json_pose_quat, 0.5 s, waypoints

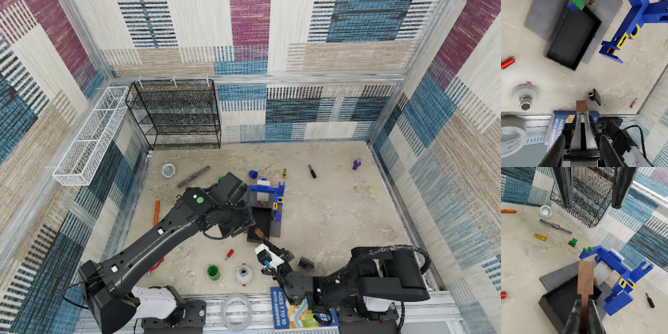R 180 6 152, 90 42 -5, 40 -80 44, 5. L 200 59 232, 17 -44 -88, 35 -81 47, 32. Camera -112 48 915, 62 0 -79, -3 -100 -2
{"right": {"position": [0.180, 0.006, 0.152], "rotation": [0.008, 0.654, 0.315, 0.687], "gripper": 0.005}, "left": {"position": [0.200, 0.059, 0.232], "rotation": [0.240, 0.950, 0.196, 0.039], "gripper": 0.032}}

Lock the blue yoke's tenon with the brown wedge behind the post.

{"right": {"position": [0.180, 0.005, 0.152], "gripper": 0.000}, "left": {"position": [0.196, 0.051, 0.219], "rotation": [0.229, 0.949, 0.215, 0.023], "gripper": 0.031}}
